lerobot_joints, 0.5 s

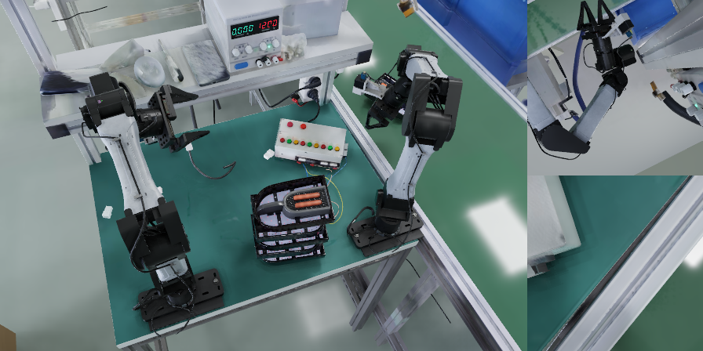R joints -30 92 68 -61 -20 -69, 292 -379 108, 26 26 -93, 64 -77 -4, 76. L joints 4 74 87 -85 71 -79, 224 137 364, 17 -93 -31, 88 1 47, 79. Camera -425 224 1031, 55 -20 -81, -34 -94 0
{"right_j1.pos": -30.0, "right_j2.pos": 91.9, "right_j3.pos": 68.4, "right_j4.pos": -60.5, "right_j5.pos": -20.3, "right_j6.pos": -68.5, "right_grip.pos": 80, "left_j1.pos": 4.4, "left_j2.pos": 74.1, "left_j3.pos": 86.8, "left_j4.pos": -85.3, "left_j5.pos": 71.3, "left_j6.pos": -78.9, "left_grip.pos": 84}

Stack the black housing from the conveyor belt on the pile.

{"right_j1.pos": -34.9, "right_j2.pos": 104.7, "right_j3.pos": 80.4, "right_j4.pos": -60.6, "right_j5.pos": -24.7, "right_j6.pos": -68.5, "right_grip.pos": 80, "left_j1.pos": 4.4, "left_j2.pos": 74.1, "left_j3.pos": 86.8, "left_j4.pos": -85.3, "left_j5.pos": 71.3, "left_j6.pos": -78.9, "left_grip.pos": 83}
